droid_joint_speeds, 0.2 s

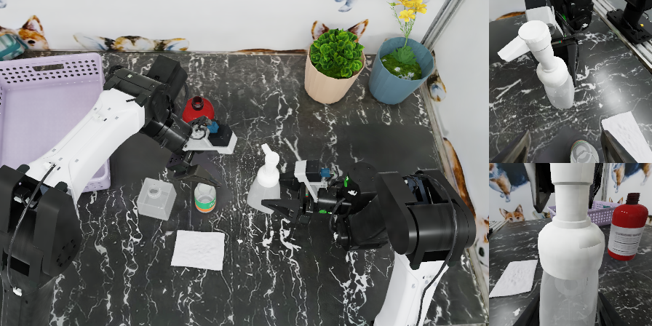R joints 2 120 32 77 -76 -6, 329 -123 79, 19 98 -5, 98 -19 -8, 52. L joints -26 128 115 -69 53 82, 348 -24 158, -29 -75 -60, -93 37 -3, 68. Camera -4 2 858, 45 -9 -89, -5 -100 7

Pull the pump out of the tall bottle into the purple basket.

[0.10, 0.22, 0.18, -0.13, -0.13, -0.21, 0.87, -0.03, 0.05, 0.05, 0.01, 0.01, 0.00, 0.26]
